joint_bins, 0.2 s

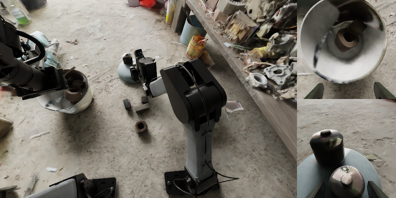R joints 19 127 66 40 0 0, 544 -6 57, 88 29 -37, 31 -95 0, 60. L joints 16 84 78 -62 0 0, 320 278 197, 36 10 -93, 27 -96 0, 72. Camera 60 -10 557, 48 -8 -87, -8 -100 4

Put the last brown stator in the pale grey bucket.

123 89 122 80 130 134 169 102 122 117 123 120 100 208
